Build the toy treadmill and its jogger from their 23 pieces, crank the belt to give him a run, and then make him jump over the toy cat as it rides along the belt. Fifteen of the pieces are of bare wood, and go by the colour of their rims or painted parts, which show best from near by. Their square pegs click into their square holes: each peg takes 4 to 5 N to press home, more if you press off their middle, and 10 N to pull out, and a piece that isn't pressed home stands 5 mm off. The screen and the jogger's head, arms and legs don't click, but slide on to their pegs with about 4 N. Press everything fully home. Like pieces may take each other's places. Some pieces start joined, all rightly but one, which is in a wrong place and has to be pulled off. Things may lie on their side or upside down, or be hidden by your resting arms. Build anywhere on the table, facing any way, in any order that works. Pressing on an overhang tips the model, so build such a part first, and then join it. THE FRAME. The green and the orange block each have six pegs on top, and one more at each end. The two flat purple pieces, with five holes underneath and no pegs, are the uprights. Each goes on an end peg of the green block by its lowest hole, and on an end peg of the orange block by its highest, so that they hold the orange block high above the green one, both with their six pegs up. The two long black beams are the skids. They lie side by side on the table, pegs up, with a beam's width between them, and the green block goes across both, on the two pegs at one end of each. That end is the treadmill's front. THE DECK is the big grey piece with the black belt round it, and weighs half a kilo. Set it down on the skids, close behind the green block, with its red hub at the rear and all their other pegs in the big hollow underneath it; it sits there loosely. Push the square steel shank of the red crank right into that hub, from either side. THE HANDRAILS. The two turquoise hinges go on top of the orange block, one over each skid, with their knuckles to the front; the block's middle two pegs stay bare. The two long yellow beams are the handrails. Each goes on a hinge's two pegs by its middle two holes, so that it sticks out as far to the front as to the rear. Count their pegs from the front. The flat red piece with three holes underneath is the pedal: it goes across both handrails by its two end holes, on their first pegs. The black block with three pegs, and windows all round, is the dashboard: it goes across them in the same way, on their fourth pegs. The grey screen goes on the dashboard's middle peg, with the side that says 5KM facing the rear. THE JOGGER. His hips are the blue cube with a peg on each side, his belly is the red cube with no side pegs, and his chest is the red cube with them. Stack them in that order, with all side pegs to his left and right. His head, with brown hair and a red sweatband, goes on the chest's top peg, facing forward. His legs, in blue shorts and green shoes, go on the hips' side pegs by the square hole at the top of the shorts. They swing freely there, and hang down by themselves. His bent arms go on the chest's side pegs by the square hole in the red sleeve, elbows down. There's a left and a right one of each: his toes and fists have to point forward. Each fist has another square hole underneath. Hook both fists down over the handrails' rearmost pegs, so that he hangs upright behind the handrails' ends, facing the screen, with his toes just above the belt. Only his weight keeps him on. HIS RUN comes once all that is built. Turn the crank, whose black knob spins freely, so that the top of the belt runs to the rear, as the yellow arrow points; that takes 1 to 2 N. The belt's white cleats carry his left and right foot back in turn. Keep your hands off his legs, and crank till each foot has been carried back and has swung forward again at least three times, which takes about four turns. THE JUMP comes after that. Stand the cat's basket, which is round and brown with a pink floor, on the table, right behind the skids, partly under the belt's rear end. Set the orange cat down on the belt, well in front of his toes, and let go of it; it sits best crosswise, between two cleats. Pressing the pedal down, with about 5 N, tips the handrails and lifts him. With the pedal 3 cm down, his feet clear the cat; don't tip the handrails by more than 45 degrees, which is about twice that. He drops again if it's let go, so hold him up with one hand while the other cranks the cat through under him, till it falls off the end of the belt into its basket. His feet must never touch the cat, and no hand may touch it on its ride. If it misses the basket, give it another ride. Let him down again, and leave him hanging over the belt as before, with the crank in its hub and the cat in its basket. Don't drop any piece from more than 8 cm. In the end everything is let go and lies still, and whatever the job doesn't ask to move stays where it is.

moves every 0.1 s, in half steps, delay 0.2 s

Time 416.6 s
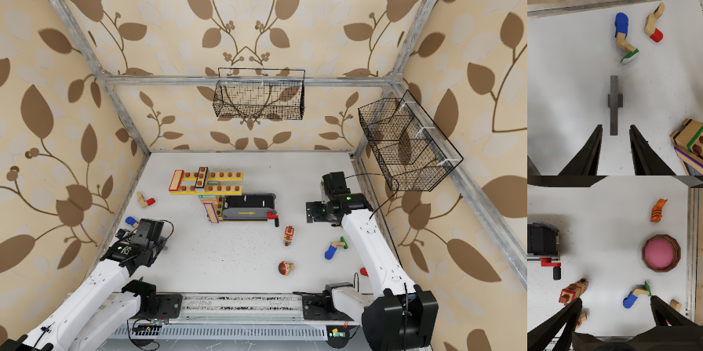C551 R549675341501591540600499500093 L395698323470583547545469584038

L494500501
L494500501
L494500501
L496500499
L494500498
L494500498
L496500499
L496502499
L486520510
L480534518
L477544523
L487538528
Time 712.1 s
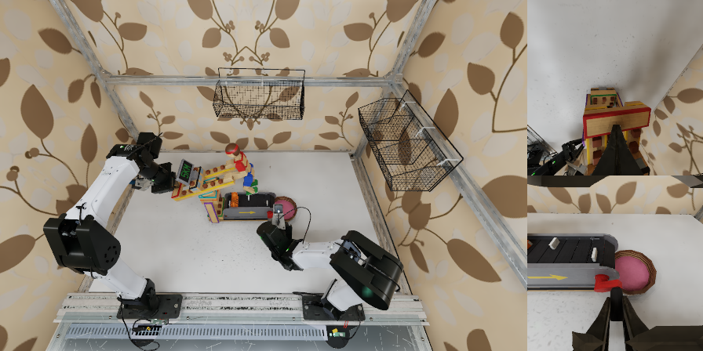C551 R509698349499550586600500501016 L415666366518595526485476596000

L503512507
L502512504
L502510501
L502506501
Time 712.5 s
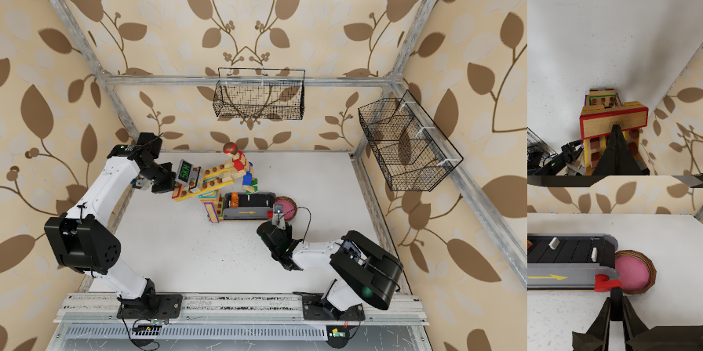C551 R509698349499550586600500501016 L415667367518595527486476596000

L502506501
L502504501
L502504501
L502504501
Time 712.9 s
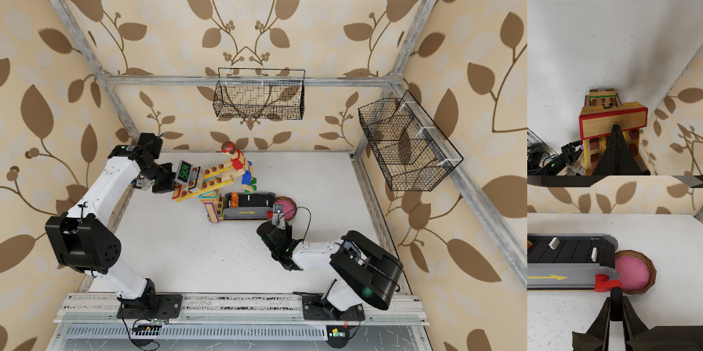C551 R509698349499550586600500501016 L415667367518595526486476596000

L502504501
L502504501
hold
hold
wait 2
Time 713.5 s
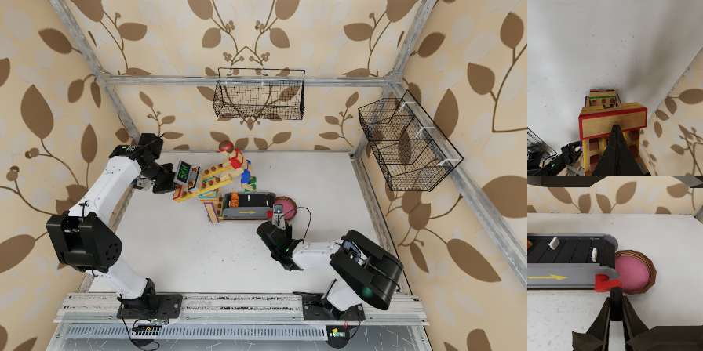C551 R509698349499550586600500501016 L415668367518595526486477596000

hold
hold
R515522493495500494490
R529544486488500486490
R526552484489498487490
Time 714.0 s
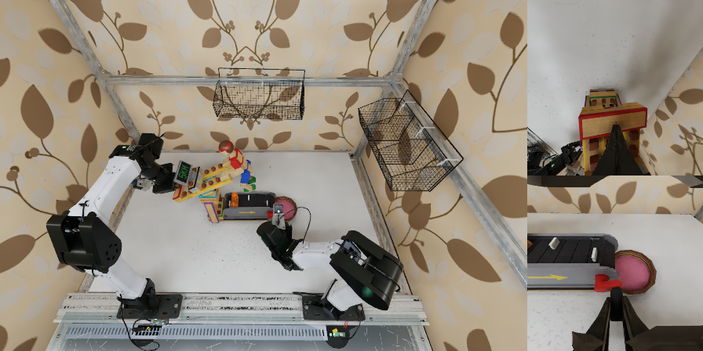C551 R509698349499551586600500501016 L415668367518595526486477596000

R519554484490496490490
R509556487491496491490
R501558488490496493490
R491556491492496494490
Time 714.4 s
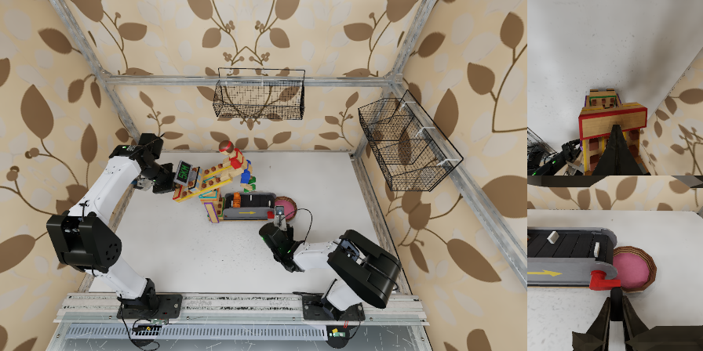C551 R510702348498551586600500502016 L415668367518595526486477596000

R483552493494496498490
R476544495497496500490
R469536495499498502490
R463526496499498502490
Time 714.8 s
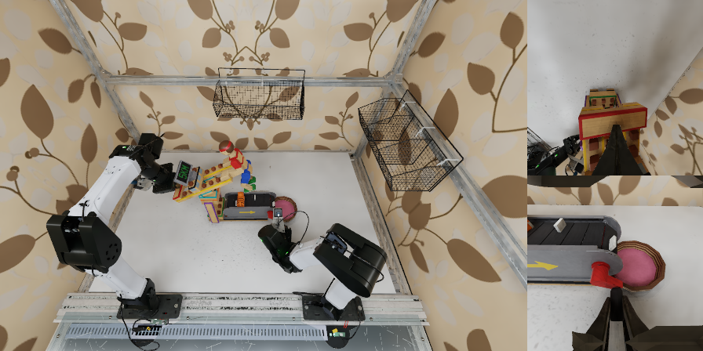C551 R508707349496552586600502503016 L415668367519595526486477596000

R457518499499498502490
R453508501500500503490
R449498503
R453488504503502502490
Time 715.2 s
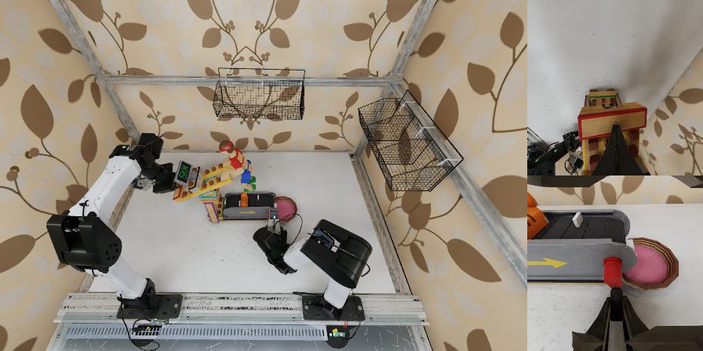C551 R503709349495550586600503503016 L415668367519595526486477596000

R459482505503504502490
R468478504504504501490
R472472505503506500490
R479466505503506500490
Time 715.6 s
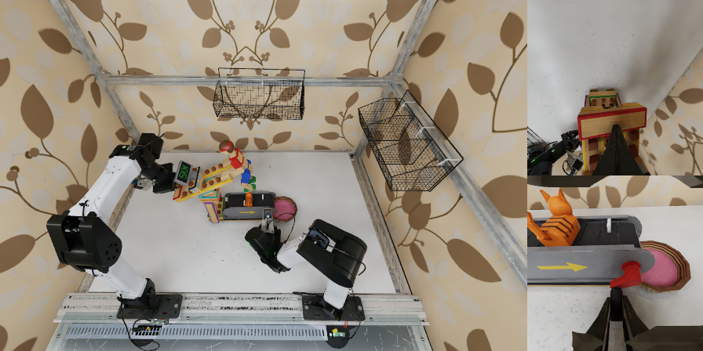C551 R498707349496549587600504503016 L415668367519595526486477596000

R482458504504506501490
R491450506505504503490
R501446506506506502490
R517450504506508499490
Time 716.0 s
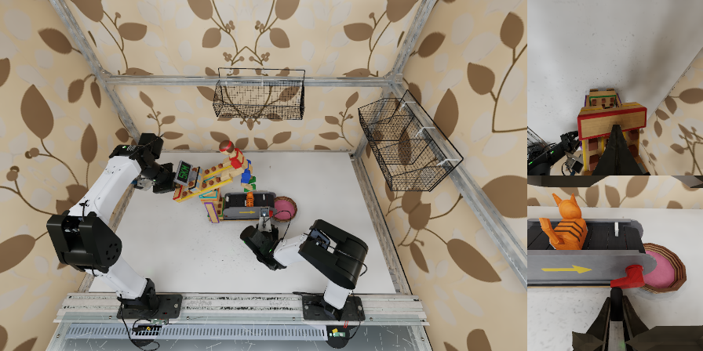C551 R497704349499551586600500502016 L415668367519595526486477596000

R529458504505510496490
R540472502503510492490
R549480500503508490490
R556492498499508487490
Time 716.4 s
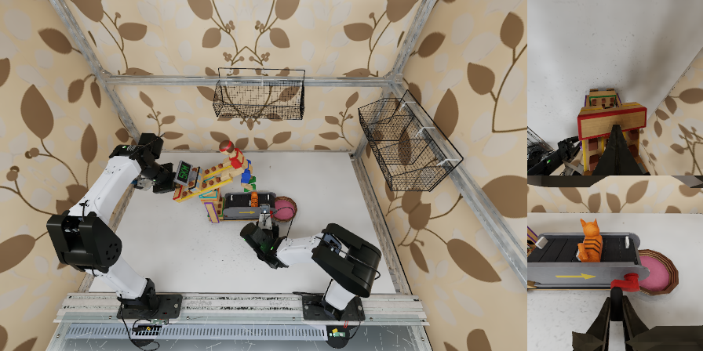C551 R498698349498551586600501502016 L415668367519595526486477596000

R561504497498508486490
R563518494496506485490
R563530491493506485490
R560542489490504486490
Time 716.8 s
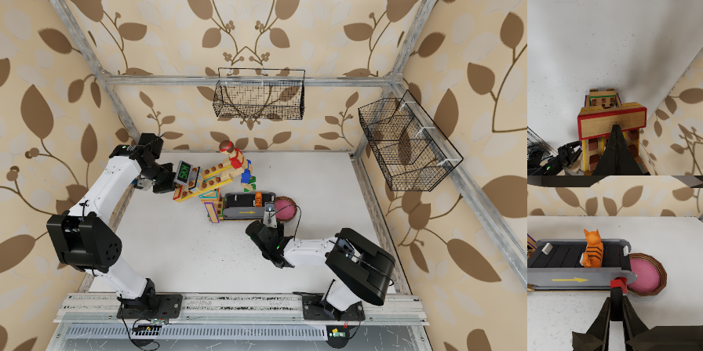C551 R503695349499550587600500501016 L415668367519595526486477596000

R554550487488502486490
R539554486490498490490
R526554487490496493490
R518554488492496494490
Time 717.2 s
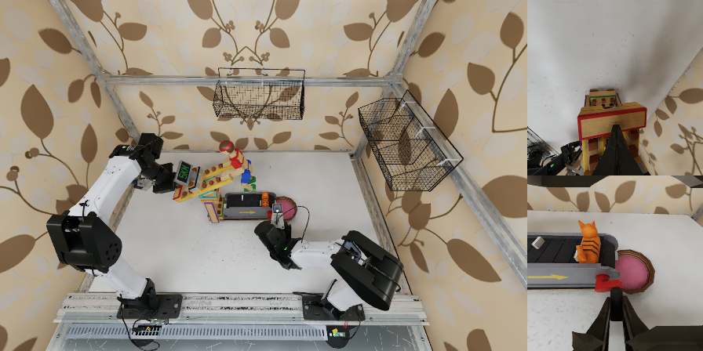C551 R509698348501552585600498500016 L415668367519595526486477596000

R511558488493496493490
R503558490493494493490
R493556490493494495490
R483550493494494498490
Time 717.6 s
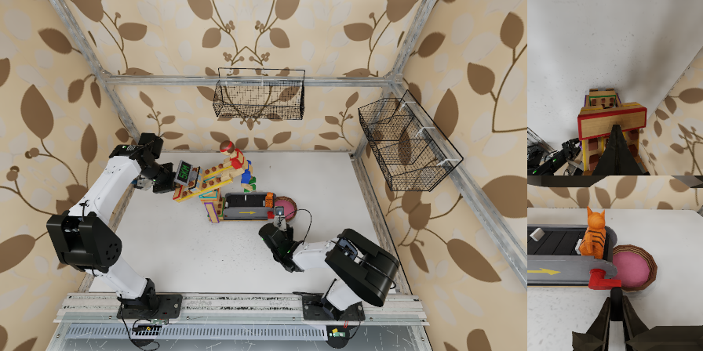C551 R510703348498552586600500502016 L415668367519595526486477596000

R476544495496496499490
R469536495497498500490
R461528497499498502490
R457518499500500503490
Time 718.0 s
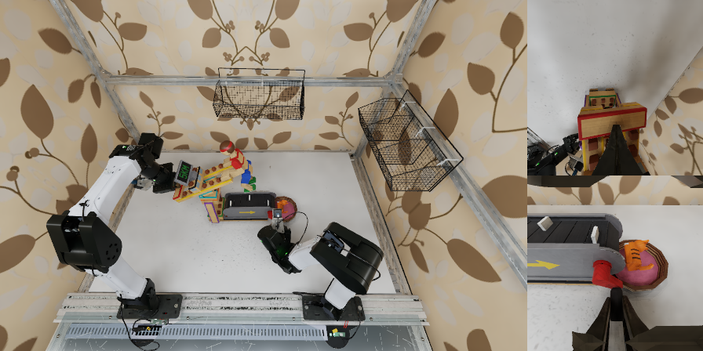C551 R507708349496551586600502503016 L415668367519595526486477596000

R453508501
R453498504502500504490
R455490505503502502490
R462484505
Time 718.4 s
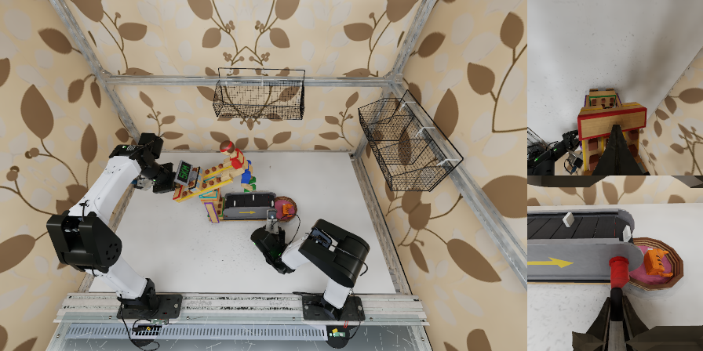C551 R501708349495550586600504504016 L415668367519595526486477596000

R465478504504504501490
R472472505504506501490
R475464504504506501490
R482458504504506501490
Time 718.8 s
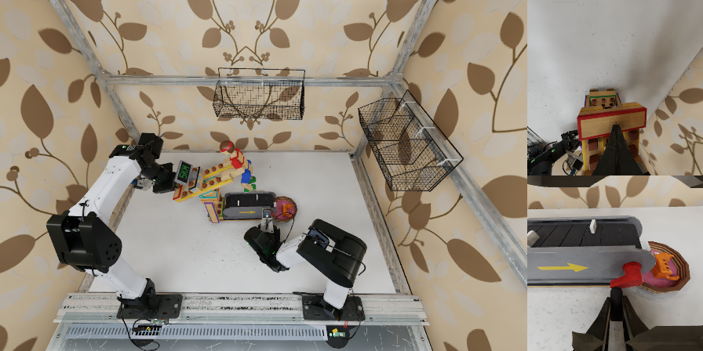C551 R498706349497550587600502502016 L415668367519595526486477596000

R489450505506506502490
R493462503505504503490
R498478499503504502490
R501494498500502500490
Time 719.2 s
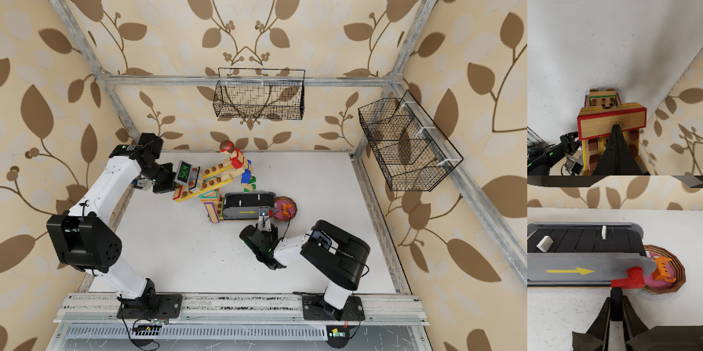C551 R496703349499551586600500502016 L415668367519595526486477596000

hold
R500494500
R500494500
R500494500
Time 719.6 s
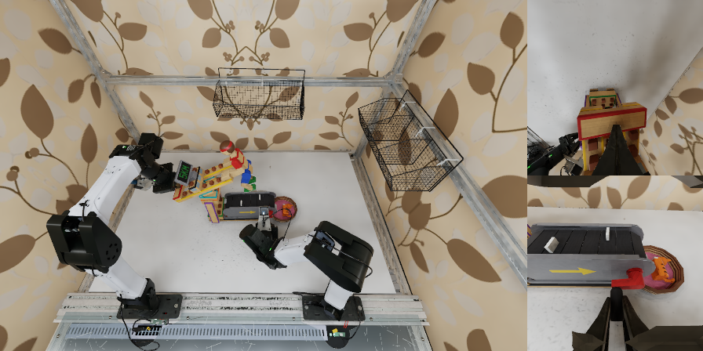C551 R496703349498552586600499502016 L415668367519595526486477596000

R500494500
R500492500
R500494500
R500494500
R500494500
R500494500
R500494500
R502494501
R502494501
R500494503
R500494503
